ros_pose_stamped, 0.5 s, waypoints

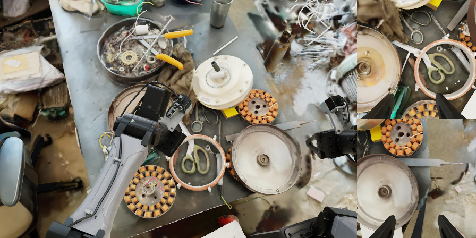R 223 -357 151, 41 15 -90, -1 -99 -17, 60. L 352 26 146, 18 -36 -92, -83 -55 5, 59. Camera 77 84 924, 37 -11 -92, -28 -96 0
right_pose: {position: {x: 0.2232, y: -0.3573, z: 0.1506}, orientation: {x: -0.974, y: 0.023, z: -0.210, w: 0.080}}
right_gripper: {position: 0.0595}
left_pose: {position: {x: 0.3520, y: 0.0262, z: 0.1463}, orientation: {x: 0.866, y: -0.457, z: 0.165, w: 0.119}}
left_gripper: {position: 0.0594}

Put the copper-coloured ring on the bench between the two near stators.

right_pose: {position: {x: 0.2231, y: -0.3573, z: 0.1506}, orientation: {x: -0.974, y: 0.023, z: -0.209, w: 0.080}}
right_gripper: {position: 0.0598}
left_pose: {position: {x: 0.3512, y: 0.0257, z: 0.1486}, orientation: {x: 0.865, y: -0.457, z: 0.166, w: 0.122}}
left_gripper: {position: 0.0601}
